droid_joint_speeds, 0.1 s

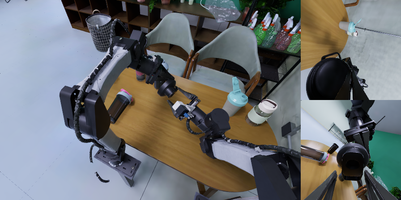R joints 38 89 32 68 -32 -41, 270 89 265, 33 93 17, 60 -35 72, 64. L joints 8 81 85 -69 62 -40, 302 124 321, 31 -85 -43, 35 -32 88, 4. Camera -119 3 714, 56 28 -78, 46 -89 0

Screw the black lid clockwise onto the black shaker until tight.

[0.04, 0.03, 0.06, -0.03, 0.03, -0.01, 0.31, 0.00, 0.00, 0.01, 0.00, 0.00, 0.00, 1.00]
